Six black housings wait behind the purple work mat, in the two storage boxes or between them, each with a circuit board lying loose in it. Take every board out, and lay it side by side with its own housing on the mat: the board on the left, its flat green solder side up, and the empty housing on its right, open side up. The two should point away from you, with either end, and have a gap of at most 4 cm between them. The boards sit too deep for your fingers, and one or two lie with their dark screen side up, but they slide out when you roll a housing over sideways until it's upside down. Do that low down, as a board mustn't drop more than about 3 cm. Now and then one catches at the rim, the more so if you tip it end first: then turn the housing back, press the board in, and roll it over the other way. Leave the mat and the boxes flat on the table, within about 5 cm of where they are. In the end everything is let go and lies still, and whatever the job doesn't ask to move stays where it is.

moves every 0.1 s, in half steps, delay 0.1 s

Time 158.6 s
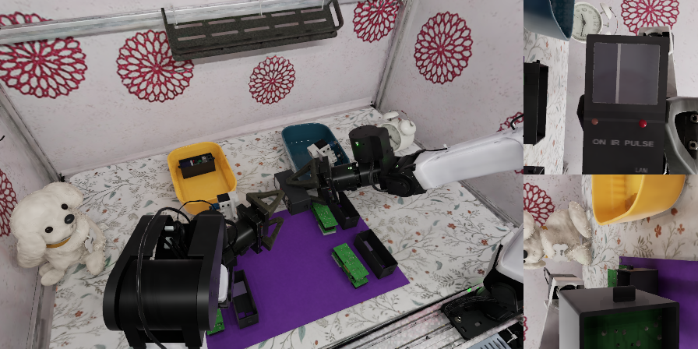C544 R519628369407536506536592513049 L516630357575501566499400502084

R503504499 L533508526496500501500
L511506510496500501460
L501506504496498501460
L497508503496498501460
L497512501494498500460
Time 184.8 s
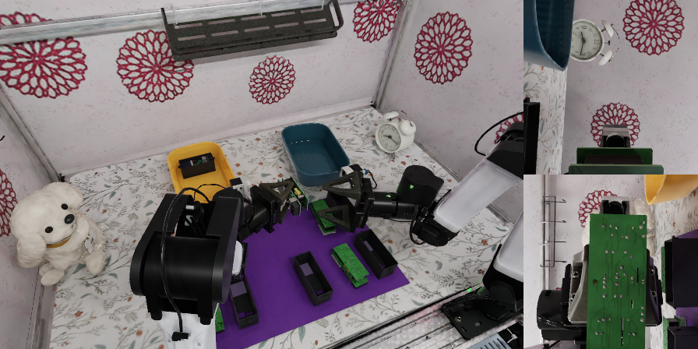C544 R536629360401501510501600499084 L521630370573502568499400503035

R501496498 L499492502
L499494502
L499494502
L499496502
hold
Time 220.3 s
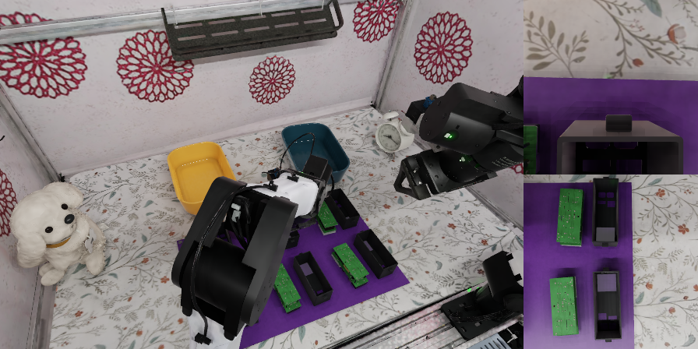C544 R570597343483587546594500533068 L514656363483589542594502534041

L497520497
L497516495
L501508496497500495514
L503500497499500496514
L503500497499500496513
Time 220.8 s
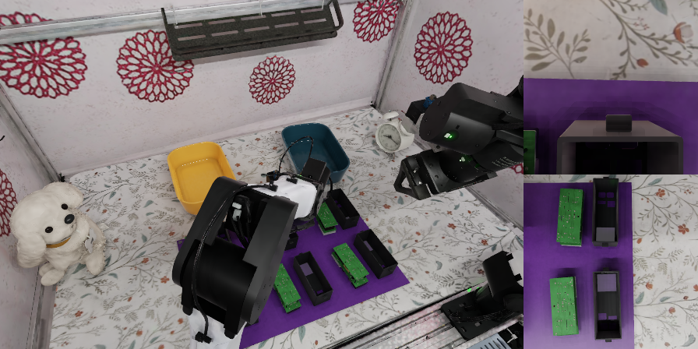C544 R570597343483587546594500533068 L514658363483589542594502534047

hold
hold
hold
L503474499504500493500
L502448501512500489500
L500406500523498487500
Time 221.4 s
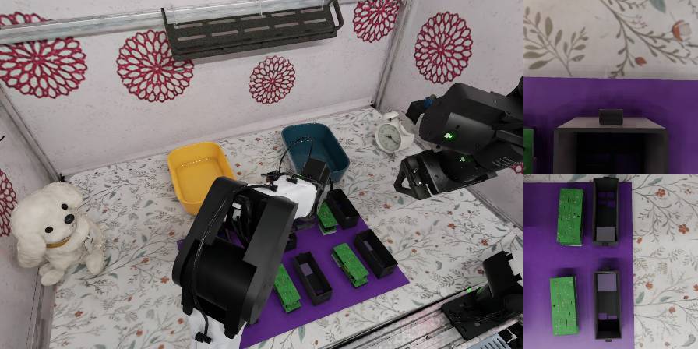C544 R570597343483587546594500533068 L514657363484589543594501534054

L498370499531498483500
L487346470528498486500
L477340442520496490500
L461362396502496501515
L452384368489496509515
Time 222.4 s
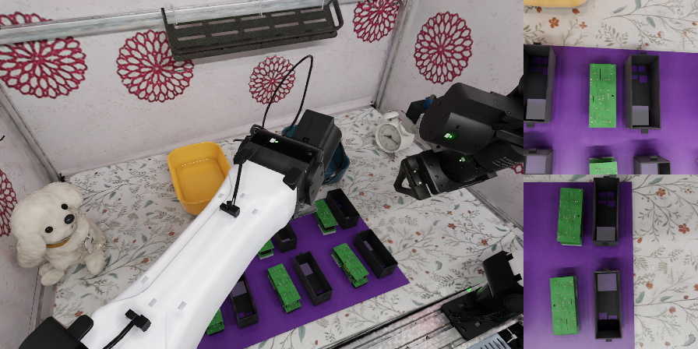C544 R570597343483587546594500533068 L506608334489585551594492533068

L468444401485498512500
L477466435490498509500
L482480458494498506500
L485492476496496507500
L488494485
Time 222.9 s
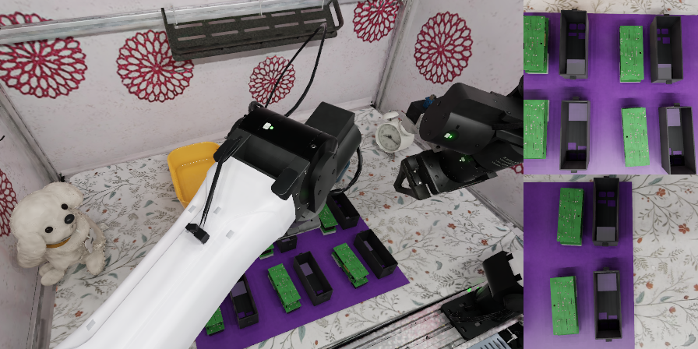C544 R570597343483587546594500533068 L504599320486588545595499532068

L490494492
L491494497
L492494497
L494494498
L496498499
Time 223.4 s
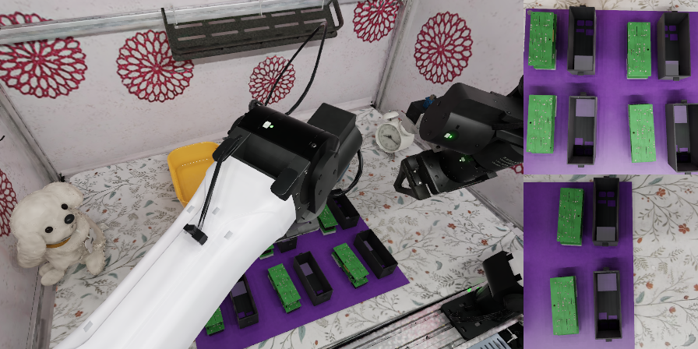C544 R570597343483587546594500533068 L503598319484588544594500533068

hold
hold
hold
hold
hold
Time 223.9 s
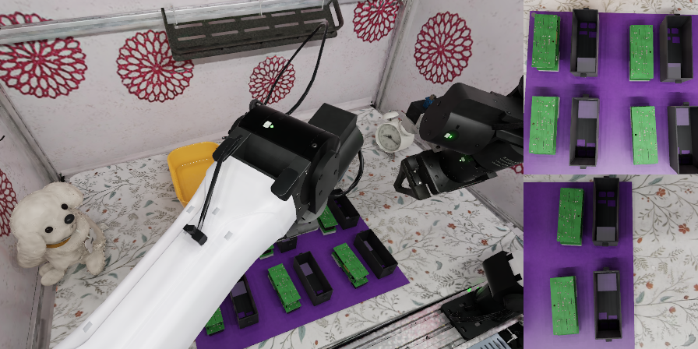C544 R570597343483587546594500533068 L502598319483588545594501534068

hold
hold
hold
hold
hold
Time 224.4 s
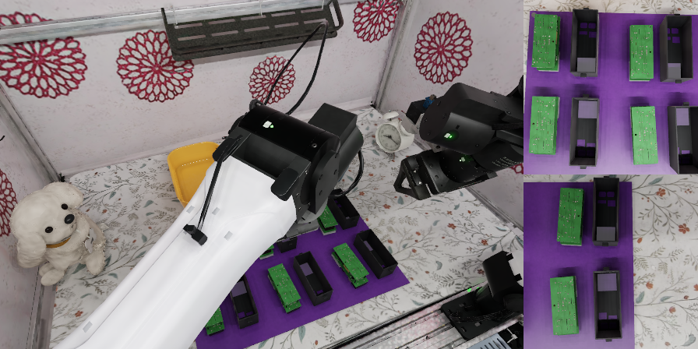C544 R570597343483587546594500533068 L502598319483588545594501534068

hold
hold
hold
hold
hold
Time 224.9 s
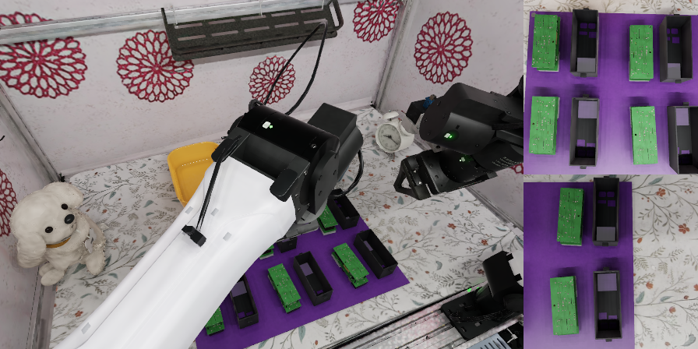C544 R570597343483587546594500533068 L502598319483588545594501534068

done
